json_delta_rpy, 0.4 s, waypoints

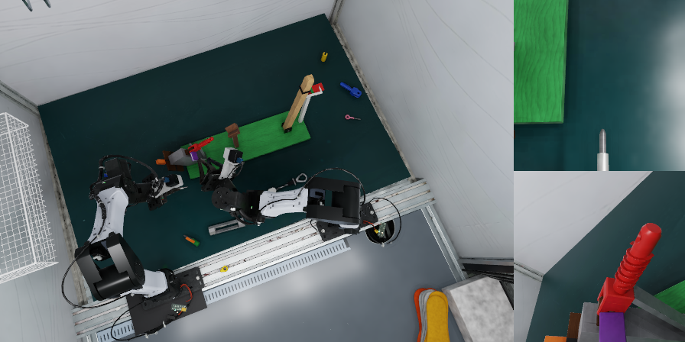R 315 68 146, 94 26 -20, 3 -66 -75, 34. L 285 191 70, -1 -69 -72, -100 3 -1, 5. Camera 9 12 1093, 23 -8 -97, -34 -94 0

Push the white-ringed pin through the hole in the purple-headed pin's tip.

{"right": {"position": {"x": -11.6, "y": 24.8, "z": -30.7}, "rotation": {"roll": -3.9, "pitch": 0.7, "yaw": -1.8}}, "left": {"position": {"x": 95.6, "y": -26.0, "z": 89.4}, "rotation": {"roll": 23.8, "pitch": 0.9, "yaw": 0.1}, "grip": 0.00}}
